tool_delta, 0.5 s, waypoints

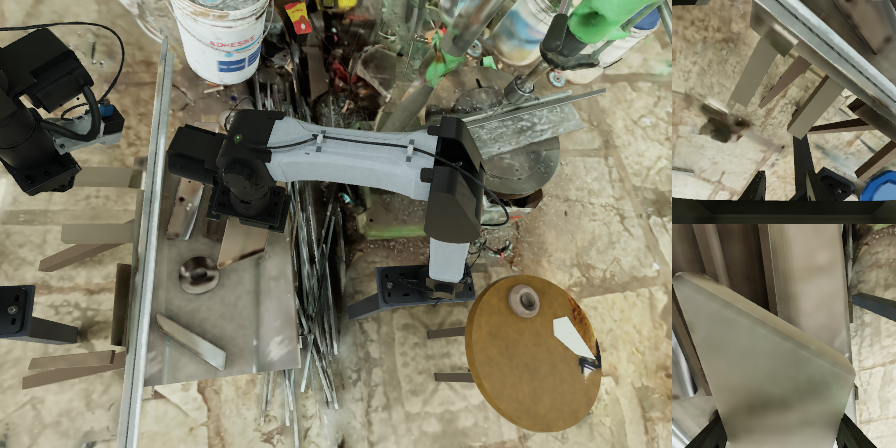R 20 671 238, 6 100 -2, 99 -6 -15, 76. L -257 606 255, 1 100 3, 64 2 -77, 32. Camera 747, 24 91 33, 97 -25 0

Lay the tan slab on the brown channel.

R546469493506501504458 L476492505498496513500
